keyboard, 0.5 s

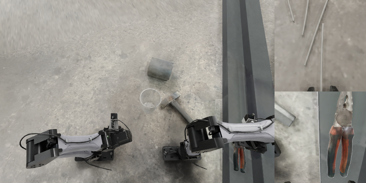R 472 758 138, 5 100 -1, 97 -5 -25, 64. L -113 938 268, 2 75 66, 100 0 -3, 19. Camera 952, 1 88 47, 100 -1 0

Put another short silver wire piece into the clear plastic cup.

L> w1 x18
